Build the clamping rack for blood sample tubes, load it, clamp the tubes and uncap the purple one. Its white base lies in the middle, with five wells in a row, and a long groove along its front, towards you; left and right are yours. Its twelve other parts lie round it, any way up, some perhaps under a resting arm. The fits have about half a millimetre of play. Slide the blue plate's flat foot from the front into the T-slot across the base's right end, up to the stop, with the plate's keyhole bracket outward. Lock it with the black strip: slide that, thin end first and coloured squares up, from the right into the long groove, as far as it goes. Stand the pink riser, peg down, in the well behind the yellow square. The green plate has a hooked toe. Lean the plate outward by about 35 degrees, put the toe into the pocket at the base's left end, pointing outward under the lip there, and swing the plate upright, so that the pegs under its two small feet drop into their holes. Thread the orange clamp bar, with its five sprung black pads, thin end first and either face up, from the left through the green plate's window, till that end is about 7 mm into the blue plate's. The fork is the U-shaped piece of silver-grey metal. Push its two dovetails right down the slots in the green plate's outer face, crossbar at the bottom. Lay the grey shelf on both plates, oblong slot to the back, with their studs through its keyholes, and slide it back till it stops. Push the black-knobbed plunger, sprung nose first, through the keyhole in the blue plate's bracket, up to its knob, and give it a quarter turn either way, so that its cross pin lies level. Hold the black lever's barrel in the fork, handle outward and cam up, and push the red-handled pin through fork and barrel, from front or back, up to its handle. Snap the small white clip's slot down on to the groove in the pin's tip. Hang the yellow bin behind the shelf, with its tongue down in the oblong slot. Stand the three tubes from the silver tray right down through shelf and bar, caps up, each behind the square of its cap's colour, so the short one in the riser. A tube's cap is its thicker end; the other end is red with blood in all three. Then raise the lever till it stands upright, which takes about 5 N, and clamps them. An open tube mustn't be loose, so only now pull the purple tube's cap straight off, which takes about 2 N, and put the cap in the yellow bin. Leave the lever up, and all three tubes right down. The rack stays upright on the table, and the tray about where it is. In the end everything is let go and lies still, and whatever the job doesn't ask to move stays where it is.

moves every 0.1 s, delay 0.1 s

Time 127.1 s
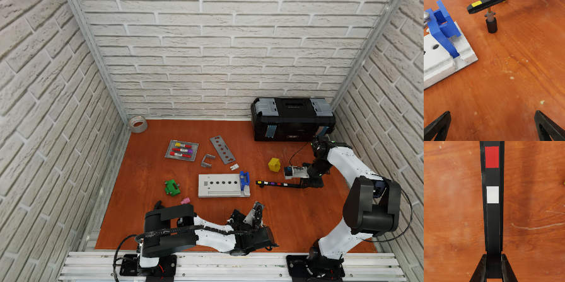C552 R597707352487599497509505599015 L539716322531564570587511452094

R499519500506492503490 L502498503504498500500
R499516500505493503490 L502498502504498500500
R497513500503495503490 L502498502504498500500
R496511499502497502490 L502498502504498500500
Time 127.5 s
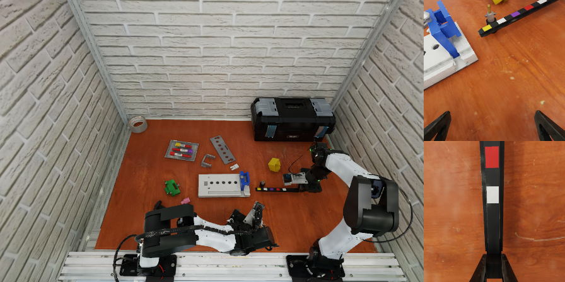C552 R597714352486599500502500600015 L539716322531564570587511452094

R495510498501498502490 L502498502504498500500
R495510496 L502499502504498500500
R495508496499499502490 L502499502503499500500
R493507496499499503490 L501499502
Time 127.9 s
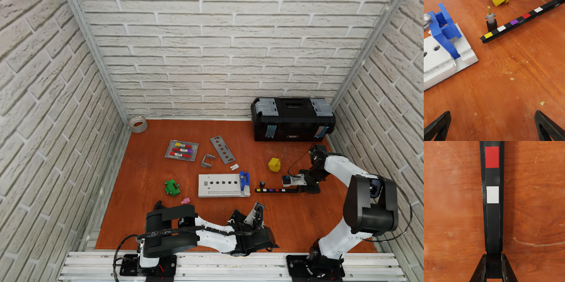C552 R597717352486599502501498600015 L540716322530563572587513452094

R491507495498499503490 L501498502
R492505494498499503490 L501498502
R493503494498499502490 L500499502
R495501493498500502490 L500499502
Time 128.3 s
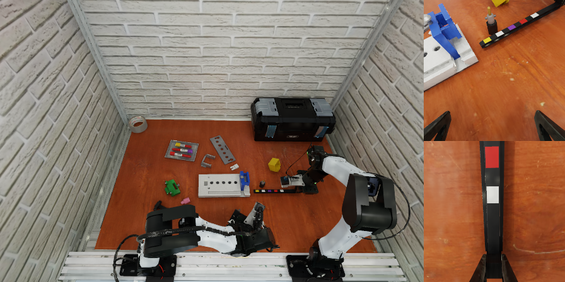C552 R596719353486599503499497600015 L540716323530563572587513453094

R496500493498500502490 L500499502
R497500492497501502490 L500499502
R497500492497501502490 L500499502
R497500492497501502490
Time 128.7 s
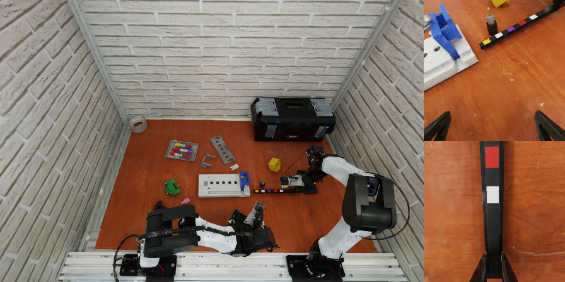C552 R596719353486599503499497600015 L540716323530562572587513453094

R497500493497501502490
R497500492497501502490
R497500492497501502490
R497500492497500502490
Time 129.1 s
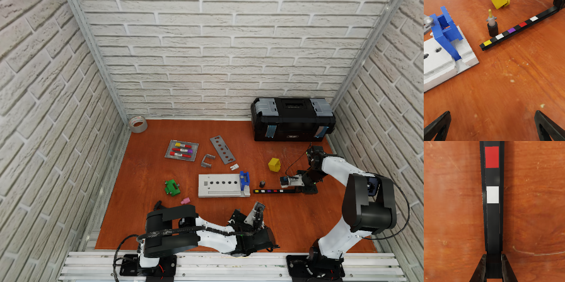C552 R596719353486599503499497600015 L540716323530562573587513453094

R497500492497500502490
R497500492497500502490
R497500492497500502490
R497500492497500502490
R497500493498500502490
R497500493
R498499495
R499498497
R499497498
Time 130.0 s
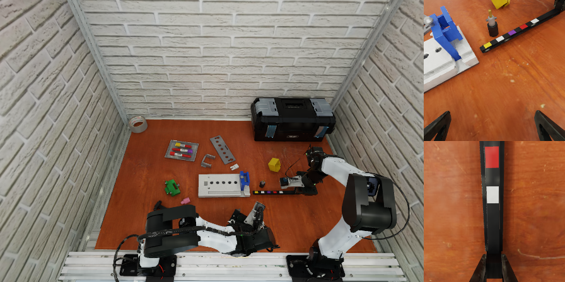C552 R595720352485599501499499600016 L540716323530562573587513453094

R499497498
R499497498
R499498498
R499498498
R499498499
R500497499
R500497499
R497497501
R495498503500499501490
R493498504
R494498504
R497498504
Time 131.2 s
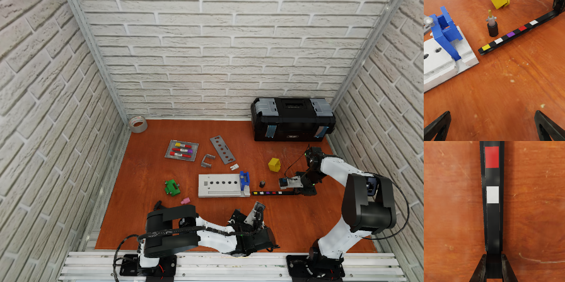C552 R594720351484599500498499600016 L540716323530562573587513453094

R499497505
R500497505
R500497505
R500497505
R500497505
R500497504
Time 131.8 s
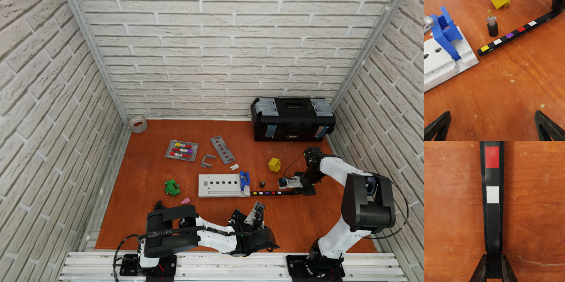C552 R593720351484599500497500600016 L540716323530562573587513453094

R500498503
R500498503
R500498503
R500498503
R500498503
R500498503
R500498503
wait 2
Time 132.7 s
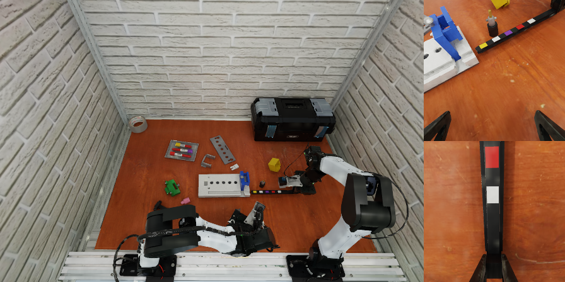C552 R593719352484599501498499600016 L540716323530562573587513453094

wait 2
R497501500
R495501500
R496501500
R497501500
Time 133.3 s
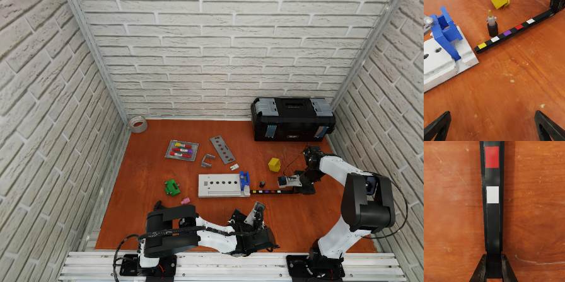C552 R593719352483599500498499600016 L540716323530562573587513453094

R499500500
hold
R497501500
R495501499
R496501499
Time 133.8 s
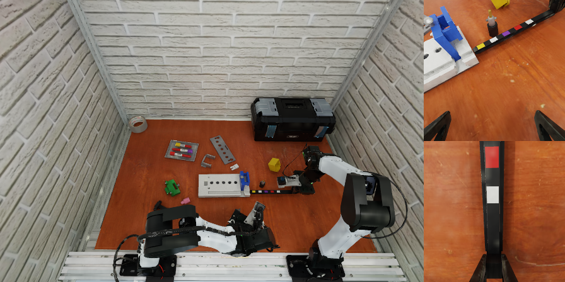C552 R592719352483599500498500600016 L540716323530562573587513453094

R498501499
R499501500
hold
R498501499
R496501499
R497501499
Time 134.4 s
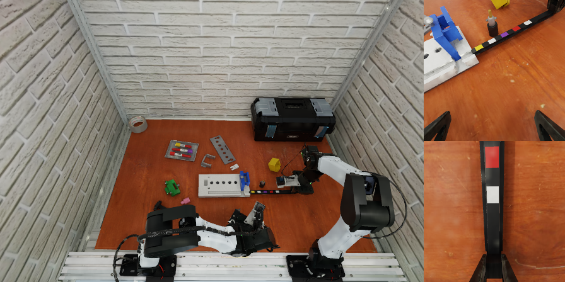C552 R591719352483599500498500600016 L540716323530562573587513453094

R498501499
hold
hold
R498501500501500500509
R496501500
